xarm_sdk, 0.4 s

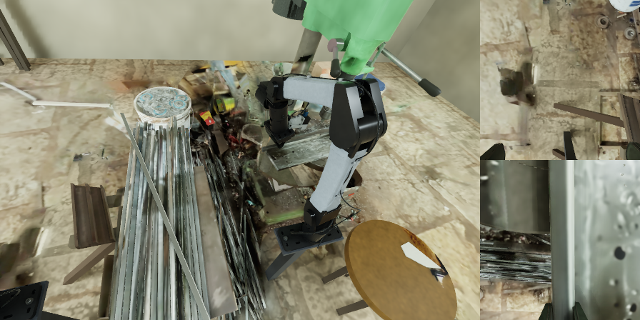R 308 -398 24, 0 -30 -95, -99 -13 5, 15. L 276 449 233, 45 0 -89, 1 -100 1, 92. Camera -181 -31 569, 60 -28 -75, -27 -95 14
right.set_servo_cartesian([308.1, -397.7, 24.3, 177.2, -17.4, -81.8])
right.set_gripper_position(136)
left.set_servo_cartesian([276.4, 448.6, 233.0, 179.3, -26.8, 0.9])
left.set_gripper_position(850)

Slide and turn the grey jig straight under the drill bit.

right.set_servo_cartesian([325.3, -400.9, 25.6, 178.8, -18.0, -83.6])
right.set_gripper_position(0)
left.set_servo_cartesian([276.6, 448.6, 233.2, 179.3, -26.9, 0.9])
